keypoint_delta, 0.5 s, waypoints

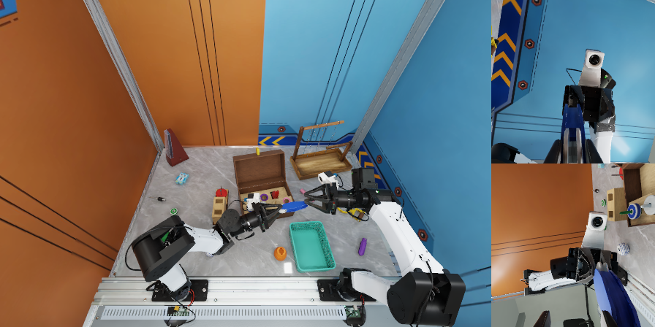R 211 607 360, -96 21 16, 20 98 -8, 40. L 118 661 349, 93 -14 35, -22 -96 19, 19. Camera 879, -1 76 65, 100 1 0

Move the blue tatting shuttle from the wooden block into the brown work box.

R500511497500511504508517492 L495486498496490495492454505
